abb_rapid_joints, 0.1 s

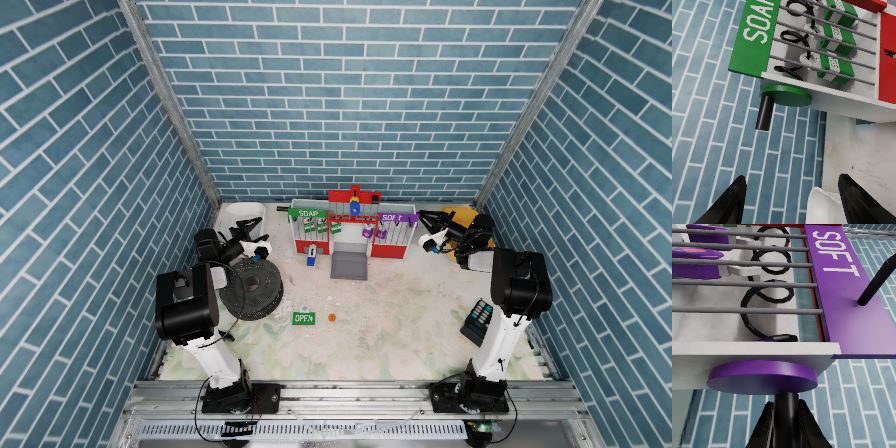R joints -10 117 62 59 -62 -90, 499 -237 198, 60 80 3, -5 0 100, 17. L joints 17 104 47 48 58 82, 451 293 180, 75 -66 -8, -24 -15 -96, 68. Camera -126 60 893, 64 -1 -77, 0 -100 1
T_ROB_R: MoveAbsJ [-9.8,116.9,61.6,58.6,-62.2,-89.9], vmax, fine, tool0;
T_ROB_R: g_MoveTo 17.2;
T_ROB_L: MoveAbsJ [17.4,104.4,46.7,48.4,57.8,81.8], vmax, fine, tool0;
T_ROB_L: g_MoveTo 67.7;

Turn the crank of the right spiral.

T_ROB_R: MoveAbsJ [-7.9,117.0,56.5,56.7,-50.9,-90.6], vmax, fine, tool0;
T_ROB_R: g_MoveTo 12.0;
T_ROB_L: MoveAbsJ [17.3,98.3,43.0,42.4,48.4,74.0], vmax, fine, tool0;
T_ROB_L: g_MoveTo 68.8;
